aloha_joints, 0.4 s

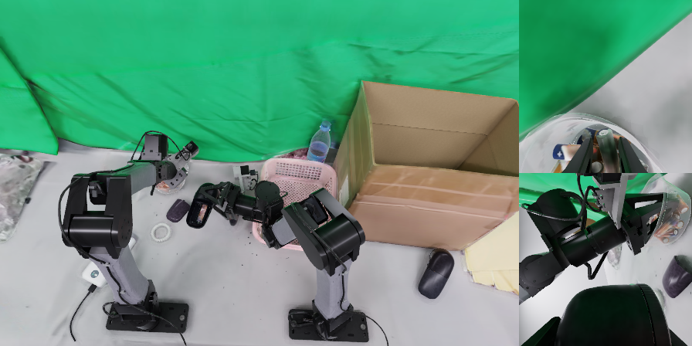R joints 33 109 34 71 -42 79, 292 102 138, 25 97 -5, 12 -8 -99, 77. L joints 2 104 58 -8 7 44, 436 230 41, 57 -10 -81, -59 -73 -33, 25. Camera -109 -40 877, 55 0 -84, 4 -100 2
[0.035, 1.815, 1.009, -0.139, 0.128, 0.762, 0.27, 0.576, 1.901, 0.600, 1.238, -0.739, 1.378, 0.83]

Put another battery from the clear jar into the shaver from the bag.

[0.023, 1.827, 1.026, -0.153, 0.094, 0.739, 0.27, 0.576, 1.901, 0.600, 1.238, -0.739, 1.378, 0.39]
